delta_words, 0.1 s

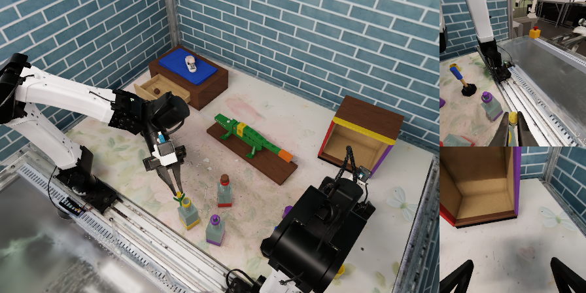R 354 735 417, 61 46 65, 73 1 -68, 94. L -101 620 362, 39 36 -85, -91 0 -42, 11. Camera 817, 0 78 62, 100 0 0

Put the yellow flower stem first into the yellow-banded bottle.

R right 0 tipaway 0 L right 3 down 2 away 8 tipaway 0 close 6
